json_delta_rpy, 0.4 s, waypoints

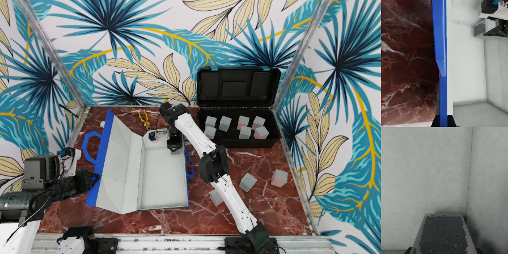R 420 8 69, 2 13 -99, 100 7 3, 50. L 177 248 245, 60 -34 -73, 7 -88 47, 5. Camera -111 -66 884, 62 -1 -78, 0 -100 1

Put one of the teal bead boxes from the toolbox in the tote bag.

{"right": {"position": {"x": -5.5, "y": -5.3, "z": -5.1}, "rotation": {"roll": -1.5, "pitch": 1.2, "yaw": 0.5}, "grip": 0.43}, "left": {"position": {"x": 0.0, "y": 0.2, "z": -0.1}, "rotation": {"roll": 0.0, "pitch": 0.0, "yaw": 0.1}, "grip": 0.00}}
